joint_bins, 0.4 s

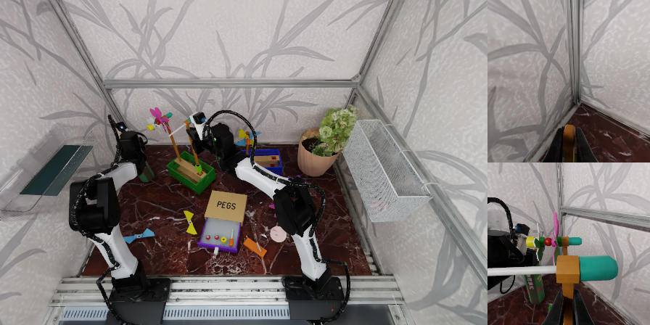R joints 41 121 105 17 -11 1, 471 142 350, 62 78 0, 78 -62 0, 8. L joints 7 109 75 19 -29 -5, 542 456 233, 77 59 -23, 59 -80 -6, 10. Camera -134 -61 878, 65 0 -76, -1 -100 0

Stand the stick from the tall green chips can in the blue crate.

128 130 123 134 128 128 0 128 128 128 128 128 128 0
